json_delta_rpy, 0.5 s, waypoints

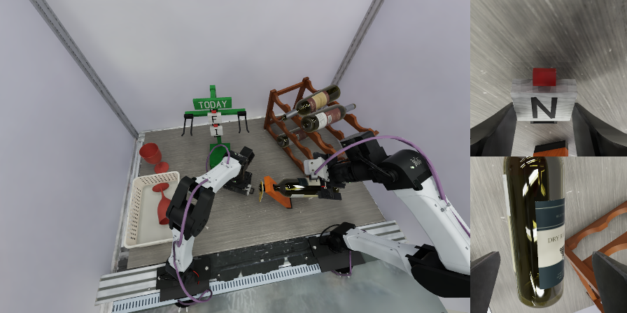R 186 -210 263, 32 47 -82, 95 -18 26, 87. L 289 11 38, 5 -4 -100, 87 -49 6, 49. Camera -27 107 824, 53 -8 -84, -17 -99 -1

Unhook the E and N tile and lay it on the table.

{"right": {"position": {"x": -0.3, "y": -0.2, "z": -0.2}, "grip": 1.00}, "left": {"position": {"x": -15.5, "y": 8.4, "z": -21.8}, "rotation": {"roll": 2.9, "pitch": 2.3, "yaw": 0.6}, "grip": 0.48}}
